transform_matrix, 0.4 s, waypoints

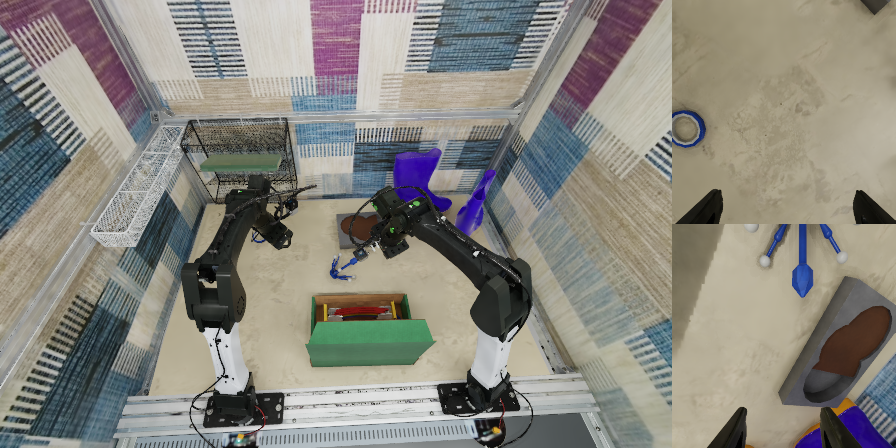R 382 -90 165, 30 12 -95, 82 47 32, 46. L 447 231 151, 25 -20 -95, -69 -72 -3, 81. Camera -104 67 878, 63 -2 -77, -4 -100 -1
right matrix: -0.482 0.824 0.296 0.382 0.875 0.468 0.123 -0.090 -0.037 0.319 -0.947 0.165; gripper: 0.046
left matrix: 0.676 -0.694 0.248 0.447 -0.667 -0.719 -0.195 0.231 0.314 -0.034 -0.949 0.151; gripper: 0.081

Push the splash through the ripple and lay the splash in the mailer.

right matrix: -0.442 0.858 0.263 0.393 0.896 0.435 0.088 -0.015 -0.039 0.275 -0.961 0.130
left matrix: 0.769 -0.550 0.325 0.522 -0.513 -0.835 -0.200 0.310 0.381 -0.013 -0.924 0.117; gripper: 0.085
